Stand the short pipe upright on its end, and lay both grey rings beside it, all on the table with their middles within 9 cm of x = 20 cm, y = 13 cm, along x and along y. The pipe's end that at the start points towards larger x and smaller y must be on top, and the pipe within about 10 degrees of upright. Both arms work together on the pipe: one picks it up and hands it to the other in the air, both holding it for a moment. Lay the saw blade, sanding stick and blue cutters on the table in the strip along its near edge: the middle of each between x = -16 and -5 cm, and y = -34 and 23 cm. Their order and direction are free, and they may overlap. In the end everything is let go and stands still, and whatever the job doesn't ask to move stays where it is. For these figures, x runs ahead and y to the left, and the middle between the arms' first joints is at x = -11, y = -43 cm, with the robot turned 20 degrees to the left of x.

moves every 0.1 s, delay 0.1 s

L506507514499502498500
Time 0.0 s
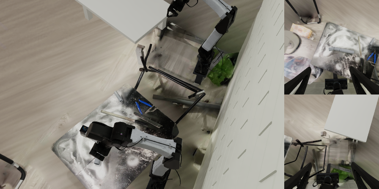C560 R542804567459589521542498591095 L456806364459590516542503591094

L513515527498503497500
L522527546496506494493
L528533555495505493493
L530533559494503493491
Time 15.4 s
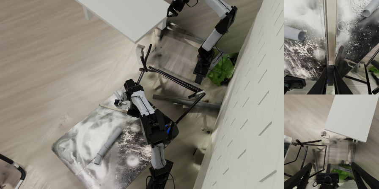C560 R542804567459589521542498591095 L494860427502600500533500594017

L502493492
L503493492
L503493492
L502493492
L503493492
L503493492
L503493492
L500493478498493499490
L497493464499485499490
L492494442499473499490
L487494431499463499490
L485496426500457500490
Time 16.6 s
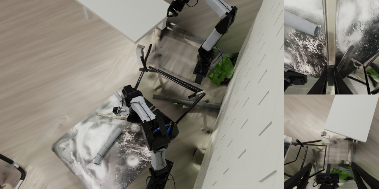C560 R542804567459589521542498591095 L493860415503600499519501598017

L485497426500454500490
L486499424500453500490
L487499424499453500490
L489506424499455499490
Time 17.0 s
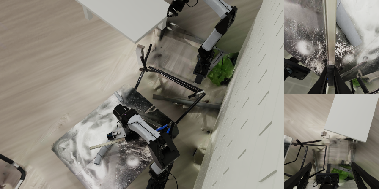C560 R542804567459589521542498591095 L485858386501600502465498594017

L491512425498457498490
L497528443498468497490
L499540465498480498490
L500540487499492499490
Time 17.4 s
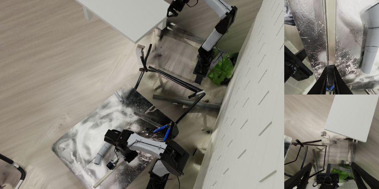C560 R542804567459589521542498591095 L482865365503600501431501572017

L496533497500497501490
R492506489498501500500 L492523501501498502490
R484512477496503499500 L493520501501498502490
R472521460493505498491 L496517500
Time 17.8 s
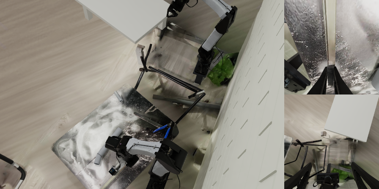C560 R541805565459589520542498591095 L482874364503600501430501571017

R465524452491509499491 L498516500
R460527449490513499489 L499511499500499500520
R457530450489516499493 L500506499500499500520
R455531450489518499490 L501503499499499499518
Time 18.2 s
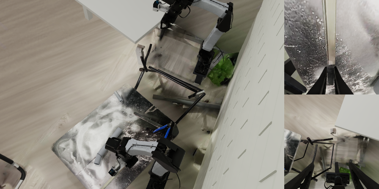C560 R529814544464593510541506591081 L481877364501600502430499571034

R455531450489519499493 L503502498
R454530449489519499491 L503486497
R454530448489518499494 L503469498
R453528446489517500491 L506446506499504499500
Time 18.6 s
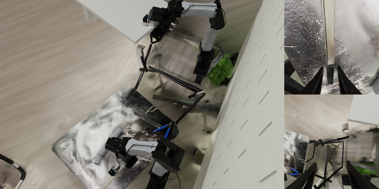C560 R517827525471596504552512585069 L481875364501600502430500571035

R451524445489516502493 L511431514499509499500
R450521444488516503490 L527448535497524496500
R449522443488515502493 L541472550495536494500
R450524440487514501490 L548494559493543493500
